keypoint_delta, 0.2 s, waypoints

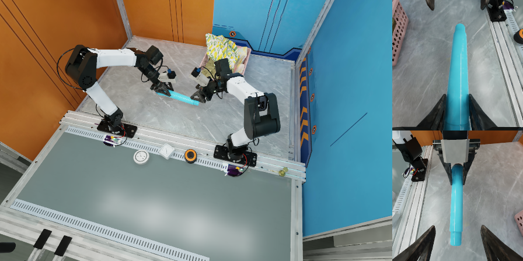R -7 731 687, -76 59 27, 34 2 94, 71. L -135 775 732, 63 74 -23, -33 -2 -94, 35. Camera 888, 0 84 54, 100 0 0

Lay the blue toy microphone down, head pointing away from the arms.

R500500500502500504498500496 L501502500510501531487500465
